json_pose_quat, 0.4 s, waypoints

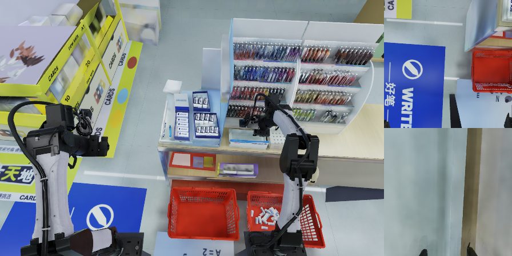R 506 -304 35, 24 20 -95, 97 -8 23, 29. L 277 350 297, 44 -1 -90, -2 -100 0, 92. Camera -94 16 955, 56 -1 -83, -1 -100 0
{"right": {"position": [0.506, -0.304, 0.035], "rotation": [0.010, 0.716, 0.680, 0.159], "gripper": 0.029}, "left": {"position": [0.277, 0.350, 0.297], "rotation": [0.004, 0.974, -0.011, 0.225], "gripper": 0.092}}

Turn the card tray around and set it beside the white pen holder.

{"right": {"position": [0.514, -0.298, 0.021], "rotation": [0.013, 0.722, 0.674, 0.159], "gripper": 0.028}, "left": {"position": [0.277, 0.350, 0.298], "rotation": [0.004, 0.974, -0.012, 0.226]}}
